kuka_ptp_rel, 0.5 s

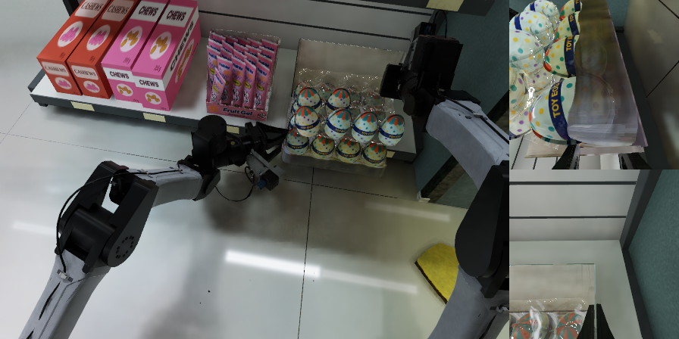R joints -5 116 95 -7 8 4, 596 -380 138, 86 -20 -47, -22 -97 1, 3. L joints -31 151 103 46 41 91, 508 -126 24, 31 -95 -3, -2 3 -100, 37. Camera 9 -17 641, 56 -5 -83, -3 -100 4

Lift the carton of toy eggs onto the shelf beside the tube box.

R: PTP_REL {A1 -0.01, A2 1.27, A3 0.44, A4 0.63, A5 -0.06, A6 -0.06}
R: GRIP(0.0)
L: PTP_REL {A1 0.13, A2 2.03, A3 2.15, A4 -0.10, A5 0.13, A6 -0.28}
L: GRIP(0.0)
